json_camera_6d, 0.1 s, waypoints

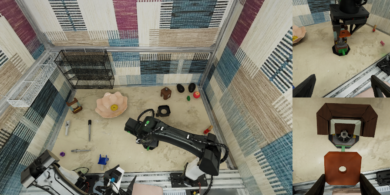R 8 240 749, 3 45 89, 98 17 -12, 55. L -95 348 626, 46 -43 77, 87 38 -31, 90. Camera 893, -1 -64 -77
{"right": {"position": [0.008, 0.240, 0.749], "rotation": [0.204, -0.875, 0.438, 0.978, 0.167, -0.122], "gripper": 0.055}, "left": {"position": [-0.095, 0.348, 0.626], "rotation": [0.158, -0.821, -0.548, 0.871, 0.377, -0.314], "gripper": 0.090}}

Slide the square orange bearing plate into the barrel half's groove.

{"right": {"position": [0.011, 0.232, 0.759], "rotation": [0.225, -0.889, 0.399, 0.972, 0.175, -0.158], "gripper": 0.045}, "left": {"position": [-0.095, 0.349, 0.627], "rotation": [0.166, -0.816, -0.554, 0.871, 0.384, -0.305], "gripper": 0.090}}
